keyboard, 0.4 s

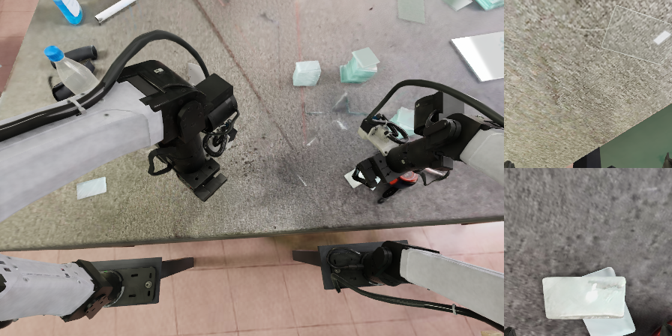R 321 516 194, -10 98 17, 88 1 48, 92. L -111 456 143, -7 99 -10, 75 -2 -66, 92. Camera 574, 3 94 35, 100 -3 0

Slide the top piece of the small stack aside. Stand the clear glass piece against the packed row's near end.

R> f5 L> d36 f28 s4 k3 e7 j3
